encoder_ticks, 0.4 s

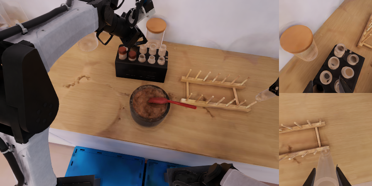R joints -44 76 69 -57 -5 -23, 233 -434 189, 37 -24 -90, -36 -93 9, 29. L joints -21 124 108 -36 33 35, 486 -54 163, 30 -69 -66, -92 -39 -2, 37. Camera 52 0 556, 46 -7 -89, -7 -100 4
1545,2915,2831,1394,1992,1789,29,1809,3458,3281,1637,2419,2447,37

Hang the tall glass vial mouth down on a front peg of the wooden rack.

1538,2924,2833,1392,1994,1785,23,1807,3476,3280,1637,2411,2449,36
